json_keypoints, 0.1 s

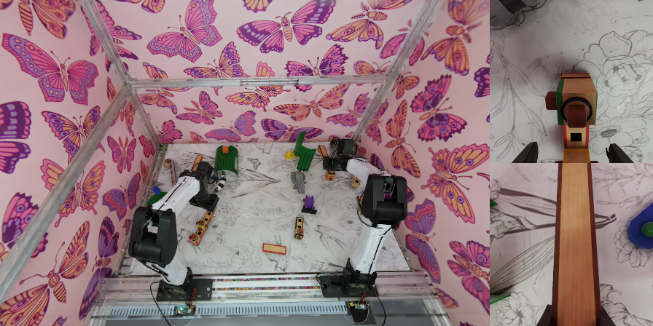R 528 -353 69, 60 -1 -80, -7 -100 -4, 31. L 303 240 73, 7 -2 -100, -37 -93 -1, 57. Camera -105 73 888, 62 0 -78, -2 -100 -1
{"right": {"points": [456.7, -351.7, 165.6, 530.0, -327.2, 70.4, 526.6, -377.9, 68.3]}, "left": {"points": [294.7, 242.5, 193.1, 288.8, 204.1, 73.2, 317.0, 275.6, 73.6]}}

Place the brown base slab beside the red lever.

{"right": {"points": [437.0, -344.8, 232.1, 517.9, -330.2, 144.2, 515.7, -349.8, 141.2]}, "left": {"points": [299.7, 234.3, 212.1, 300.8, 191.3, 93.6, 336.9, 259.5, 94.3]}}
